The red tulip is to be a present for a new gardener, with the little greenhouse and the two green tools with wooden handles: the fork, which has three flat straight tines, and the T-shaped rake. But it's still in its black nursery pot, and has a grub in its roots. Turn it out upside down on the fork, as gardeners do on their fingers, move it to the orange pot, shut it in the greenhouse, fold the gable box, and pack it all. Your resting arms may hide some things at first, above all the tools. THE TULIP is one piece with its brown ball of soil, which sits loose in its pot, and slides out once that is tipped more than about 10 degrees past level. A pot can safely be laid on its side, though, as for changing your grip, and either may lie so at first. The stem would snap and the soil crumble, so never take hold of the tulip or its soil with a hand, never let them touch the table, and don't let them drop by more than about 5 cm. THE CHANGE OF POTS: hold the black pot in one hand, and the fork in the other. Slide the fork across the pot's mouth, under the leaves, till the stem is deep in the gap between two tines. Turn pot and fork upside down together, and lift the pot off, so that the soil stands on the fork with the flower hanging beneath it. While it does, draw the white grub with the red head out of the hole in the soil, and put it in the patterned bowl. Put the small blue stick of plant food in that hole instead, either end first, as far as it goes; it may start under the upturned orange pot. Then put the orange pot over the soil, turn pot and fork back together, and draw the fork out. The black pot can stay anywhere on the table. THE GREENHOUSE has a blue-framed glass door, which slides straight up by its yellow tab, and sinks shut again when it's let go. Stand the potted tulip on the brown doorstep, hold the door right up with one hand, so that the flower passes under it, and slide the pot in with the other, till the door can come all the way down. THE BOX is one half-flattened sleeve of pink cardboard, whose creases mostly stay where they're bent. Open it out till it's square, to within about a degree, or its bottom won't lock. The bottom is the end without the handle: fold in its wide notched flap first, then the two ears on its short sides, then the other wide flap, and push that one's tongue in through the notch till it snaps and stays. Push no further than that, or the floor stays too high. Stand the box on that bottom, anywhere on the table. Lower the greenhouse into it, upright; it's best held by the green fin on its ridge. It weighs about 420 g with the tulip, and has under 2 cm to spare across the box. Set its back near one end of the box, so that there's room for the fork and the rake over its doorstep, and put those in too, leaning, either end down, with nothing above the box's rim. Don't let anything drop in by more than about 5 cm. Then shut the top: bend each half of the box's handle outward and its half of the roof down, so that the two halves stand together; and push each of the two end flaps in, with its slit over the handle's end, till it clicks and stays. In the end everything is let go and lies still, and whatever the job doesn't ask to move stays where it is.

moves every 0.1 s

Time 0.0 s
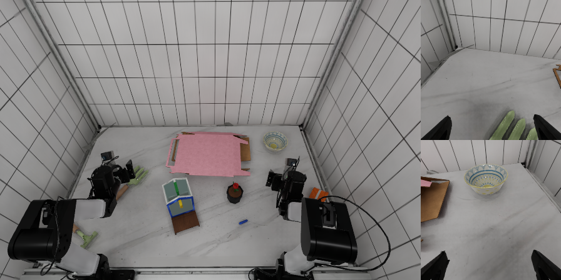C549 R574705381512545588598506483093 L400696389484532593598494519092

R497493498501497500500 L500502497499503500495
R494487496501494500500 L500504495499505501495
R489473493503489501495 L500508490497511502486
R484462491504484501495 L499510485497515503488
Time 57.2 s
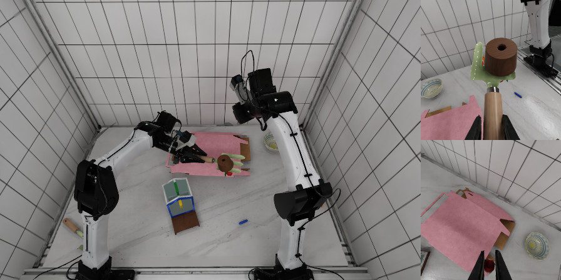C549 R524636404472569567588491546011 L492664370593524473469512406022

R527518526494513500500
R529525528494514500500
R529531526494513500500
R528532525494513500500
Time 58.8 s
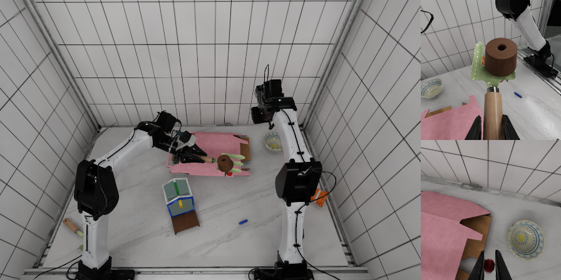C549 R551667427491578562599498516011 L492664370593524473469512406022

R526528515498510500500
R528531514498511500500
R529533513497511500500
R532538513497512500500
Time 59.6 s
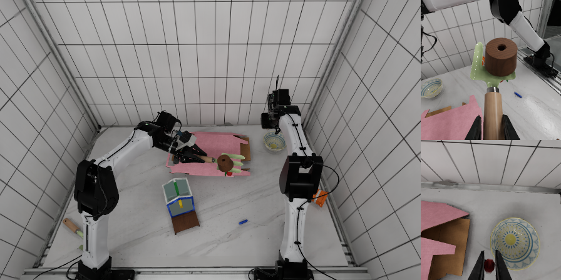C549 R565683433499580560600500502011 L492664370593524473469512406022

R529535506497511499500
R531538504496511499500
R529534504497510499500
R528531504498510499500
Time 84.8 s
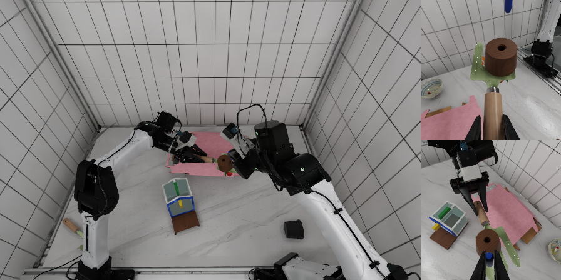C549 R512636354447559561566484573008 L492664370593524473469512406022

R486493501509492502493
R489494503507494503493
R492491505507496503493
R493491505507497504493
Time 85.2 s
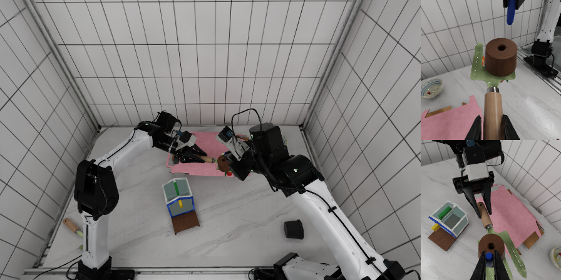C549 R509639355445559560563482575008 L492664370593524473469512406022

R493492505506497503493
R494492504506497503493
R494490504506497503493
R494492505506497503493
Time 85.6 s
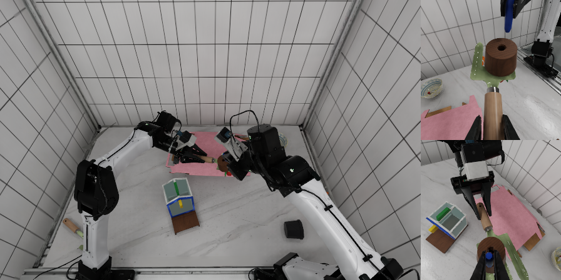C549 R508641356445558560563482575008 L492664370593524473469512406022

R495491504505497503493
R495489502505497503493
R496487501505497503493
R497486500505498503493
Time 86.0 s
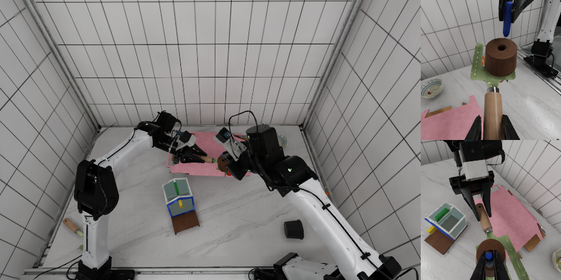C549 R508642357445558560563482575008 L492664370593524473469512406022

R497487500505498503493
R497487500505498503493
R498487500505498503493
R498487500505498503493
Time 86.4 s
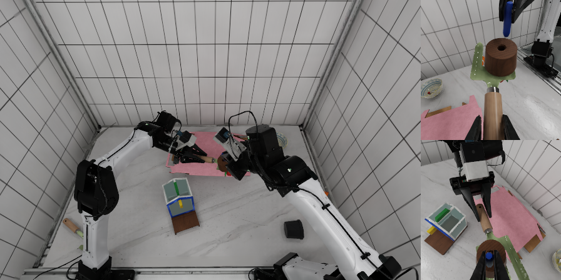C549 R508642357445558560563482576008 L492664370593524473469512406022

R498487500505498503493
R498487500505498503493
R498487499505498503493
R498486499505498503493
R498486499505498503493
R498486499505498503493
R499486499505498503493
R497489500504497503493
R496492501504497503493
R494493504505497503493
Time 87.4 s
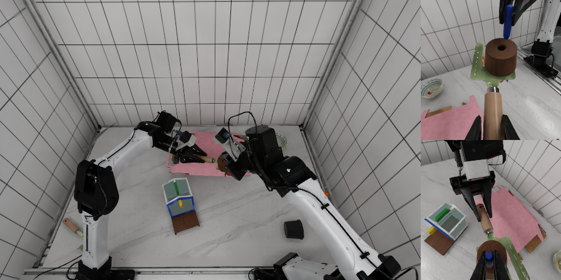C549 R507643357445558560563482576008 L492664370593524473469512406022

R493493506506497504493
R494490507507497504493
R495487507508497505493
R497485505508497505493
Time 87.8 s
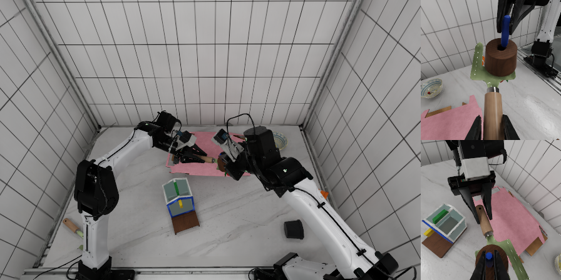C549 R506644358444557560562481576008 L492664370593524473469512406022

R499484503507497504493
R498486500506498503493
R498489500504498502493
R499493500503499502493
R500494501502500501493
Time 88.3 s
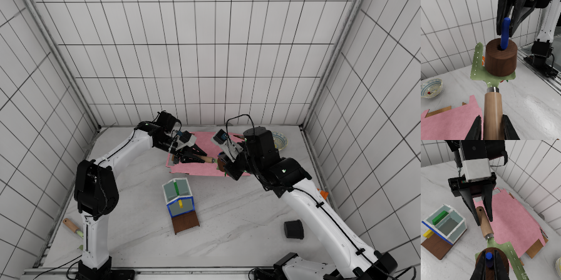C549 R506645359443556560562481576008 L492664370593524473469512406022

R500494501
R500494501
R500493501
R500493500
R500493500
R500493500
R500493500
R500493500
R500493500
R500493500
R500493500
R500493500
R500494500
R502490500504499502493
R503487500505499503493
R503488499505499503493
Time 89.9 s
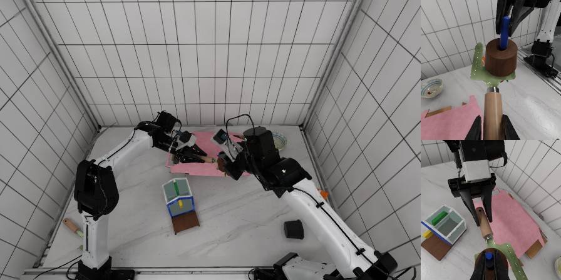C549 R506644359443555561562480576008 L492664370593524473469512406022

R502490497505498503493
R503495498504498503493
R504501500503499502493
R503506500
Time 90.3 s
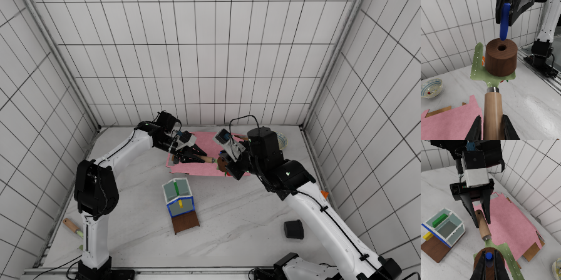C549 R506642358441552562562479576008 L492664370593524473469512406022

R502507501
R501508501500499500493
R500508501499499499493
R500510501498500499493
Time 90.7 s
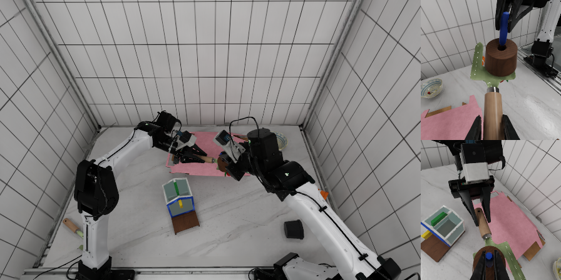C549 R507644359441552562562479576008 L492664370593524473469512406022

R499512501497500498493
R500515501496500498493
R500515502496501498493
R502513501497501498493
R502512501498501498493
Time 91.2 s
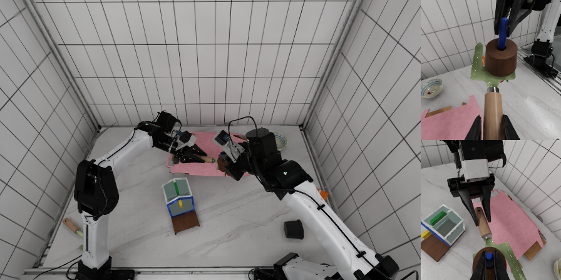C549 R506645359442553561561479576008 L492664370593524473469512406022

R502511500498501498493
R502511500
R502510500
R502510500
R502510500
R502508500
R501505500
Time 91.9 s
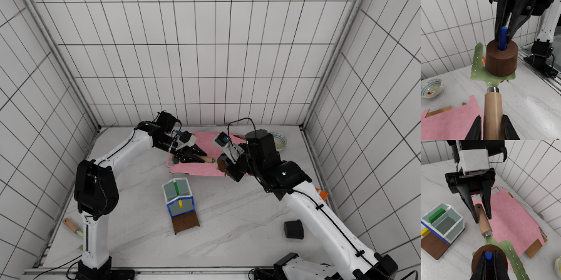C549 R507647359443555561562480576008 L492664370593524473469512406022

R501502500
hold
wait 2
R500501500500500500515
R500501500500500500515
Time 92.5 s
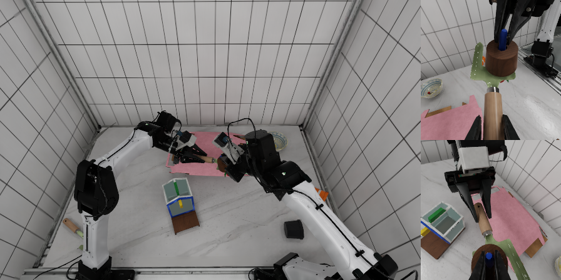C549 R507647359443555561562480576015 L492664370593524473469512406022

R500501500500500500512
hold
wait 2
R503495498
R505492495
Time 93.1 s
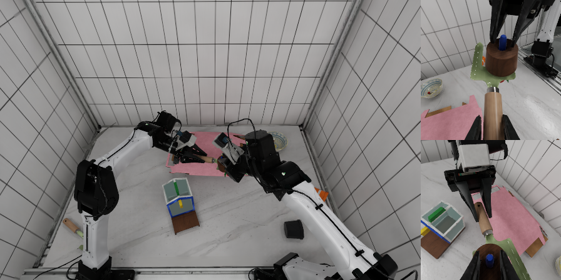C549 R507648359443556561562480576021 L492664370593524473469512406022

R511484489
R517475483
R522466484500503501508
R524461487499506502508
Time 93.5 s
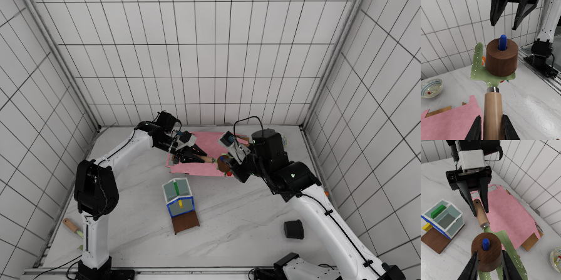C549 R512642356445556563564479574027 L492664370593524473469512406022

R525465495496511503520
R528472502492517503516
R531477509489522503526
R533480512488525503518
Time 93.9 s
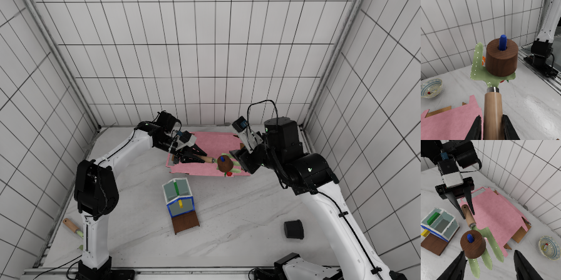C549 R519630358453556569575483564057 L492664370593524473469512406022

R536482511488527503525
R538483509489528504516
R532490506491524504517
R524498504492519504509
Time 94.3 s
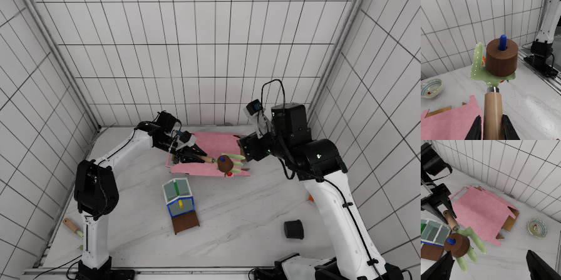C549 R528624362468559574588490546083 L492664370593524473469512406022

R517504502493514503505
R514503503494512503500
R513499504496511504500
R513497504497511504500
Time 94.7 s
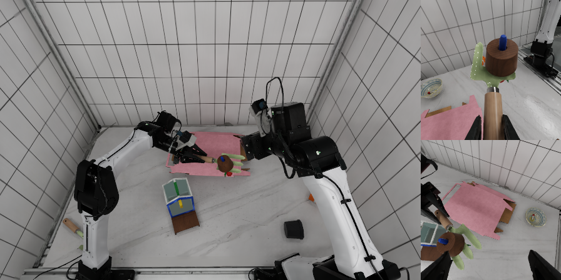C549 R531627363474563573593495538085 L492664370593524473469512406022

R510496503498508503500
R507495502499506502500
R505496501499504502500
R504496500499503502500
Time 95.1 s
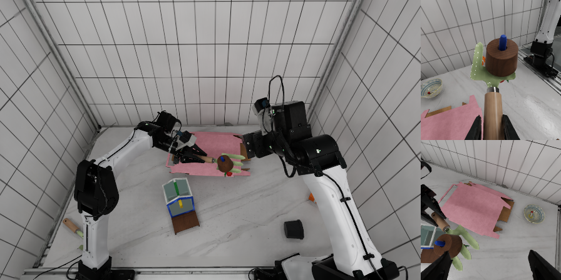C549 R533627363476564573594496534085 L492664370593524473469512406022

R504495500
R503495500
R502495500
R502496500
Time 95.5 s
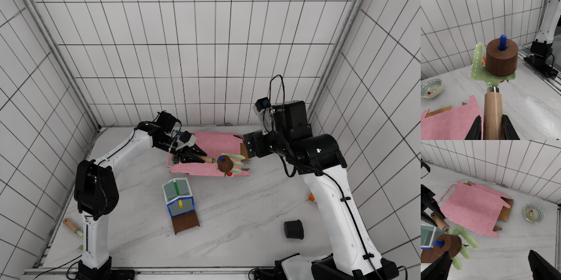C549 R533626363477564573594497533085 L492664370593524473469512406022

R502496500
R502496500
R502496500
R502496500
R502496500
R502496500
R501497500
hold
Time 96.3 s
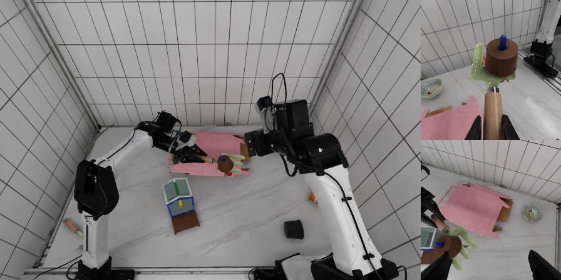C549 R534625363477564574595497532085 L492664370593524473469512406022

hold
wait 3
R506508506497507503500
R513515512494513507500
R518523517491518510500
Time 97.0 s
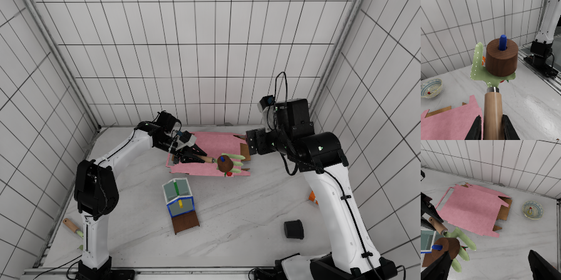C549 R536627365480565573597502525085 L492664370593524473469512406022

R520530520489520511500
R519532520489521512500
R519531520490522513500
R520529519492522513500
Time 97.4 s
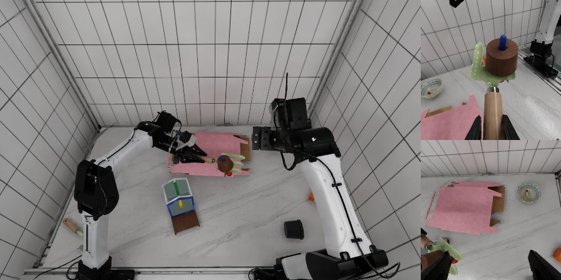C549 R543636370488572568599515502085 L492664370593524473469512406022

R522528518492523513500
R522528517493523513500
R522529516493523512500
R523530514493523512500
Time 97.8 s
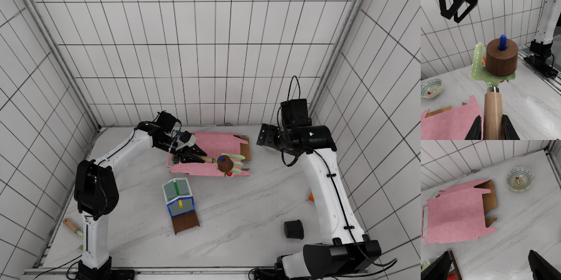C549 R551644374494577563594526477085 L492664370593524473469512406022

R524530513493523512500
R525530511493524512500
R524531510493524512500
R524531508494524511500
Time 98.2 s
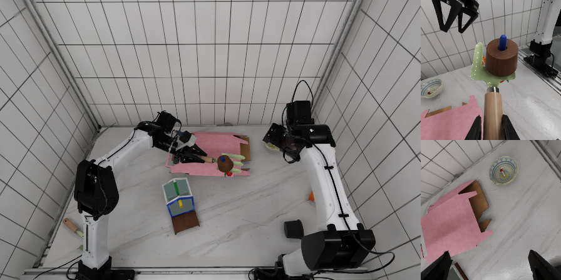C549 R560652377500582558582533453085 L492664370593524473469512406022

R525532507494524511500
R525532505494524511500
R526532504494525511500
R525532502494525510500
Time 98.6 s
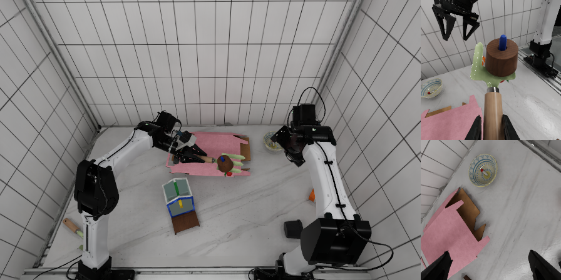C549 R568661378505585552563538432085 L492664370593524473469512406022

R525533501494525510500
R526533499494525510500
R527534498494525509500
R526533496494525509500
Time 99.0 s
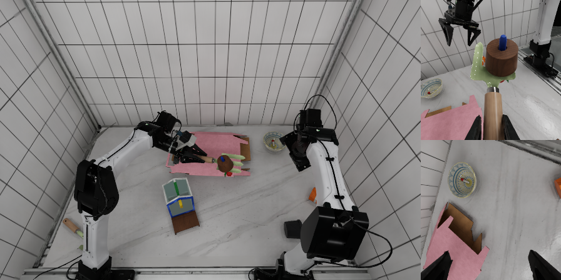C549 R577669377508589545539539417085 L492664370593524473469512406022

R525534494494525509500
R525533493494525509500
R525534491494525509500
R524534490494525508500
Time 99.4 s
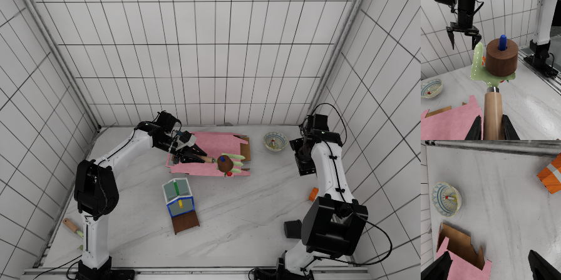C549 R585678375511592538513537408085 L492664370593524473469512406022

R522534488494525508500
R522534487494526508500
R522534485494526508500
R522534483494526508500
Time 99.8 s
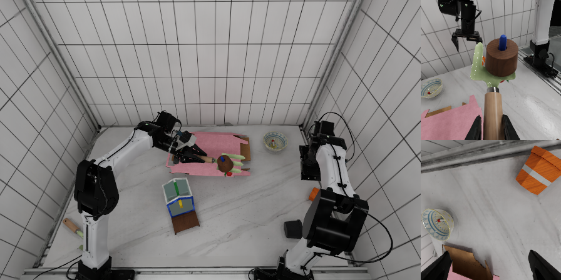C549 R592686372512594532485533407085 L492664370593524473469512406022

R521534482494526508500
R519534481494526508500
R518534480493526508500
R516533479493525507500
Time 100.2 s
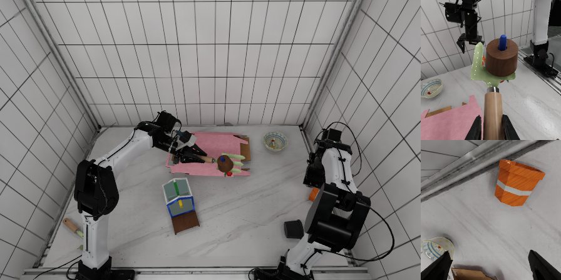C549 R599694367512596525458527413085 L492664370593524473469512406022

R514531479493523507500
R509526481494518505500
R507523482494515504500
R505520484495513504500
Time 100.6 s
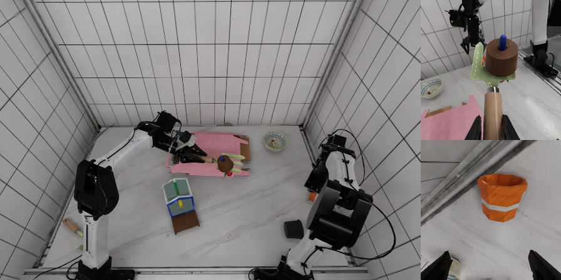C549 R603699364511597520441523423085 L492664370593524473469512406022

R504519484494511503500
R503519484494510503500
R501518485494508503500
R500516486494506503500
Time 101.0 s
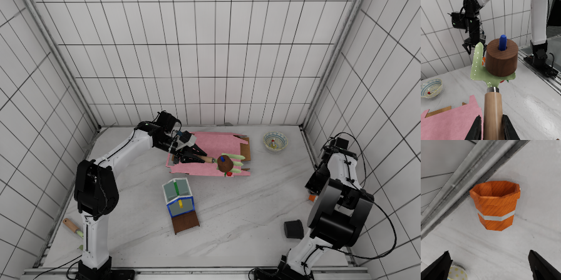C549 R605701362511598519433521429085 L492664370593524473469512406022

R500516486494506503500
R500516485494506503500
R500516485494506503500
R498515486494504502500
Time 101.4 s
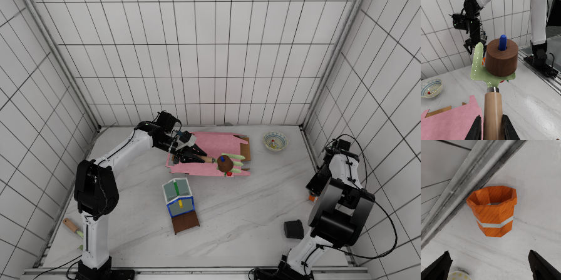C549 R607703361511598517429520433085 L492664370593524473469512406022

R496513488494502502500
R495512488495500502500
R496511488495500501500
R496511488495500501500
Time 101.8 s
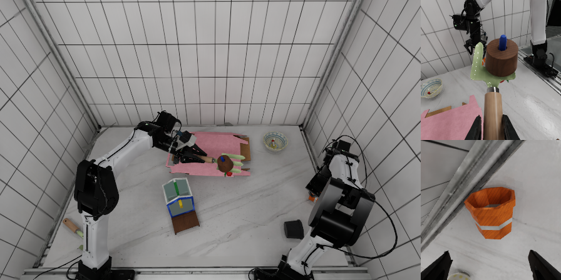C549 R607704361510598517428519434085 L492664370593524473469512406022

R496510489495500501500
R496509489495500501500
R496509489495499501500
R496509489495499501500
R496509489495499501500
R496509489495499501500
R496509489494499501500
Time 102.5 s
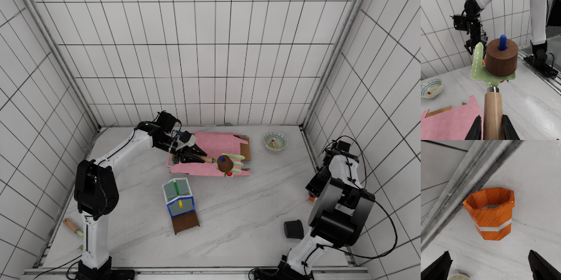C549 R607704360510598517428519434085 L492664370593524473469512406022

R496508490495500501500
R498505493496500501500
R498505493496500501500
R498505493496500500500
R498505493496500500500
R498505493496500500500
R498505493496499501500
R498505493496499501500
R498504494497500501500
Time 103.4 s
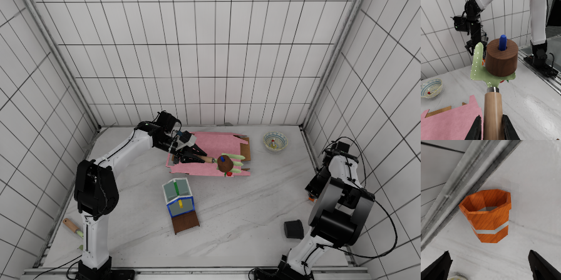C549 R606705360510598515427518433085 L492664370593524473469512406022

R498504494
R498503494
R498503495
R499502496
R499502496
R499502496
R499502496
R499502496
R499502496
